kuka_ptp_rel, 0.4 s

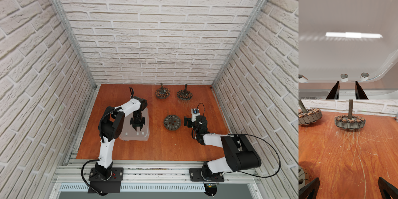R joints 8 85 21 37 8 -1, 370 -274 74, 89 -2 -46, 2 -100 8, 92. L joints -28 122 91 -77 10 -28, 277 125 45, -34 -2 -94, 3 -100 1, 24. Camera -117 58 886, 63 -1 -78, 0 -100 2

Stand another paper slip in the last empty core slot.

L: PTP_REL {A1 0.03, A2 -0.32, A3 -0.48, A4 0.41, A5 0.09, A6 0.08}
L: GRIP(24.2)
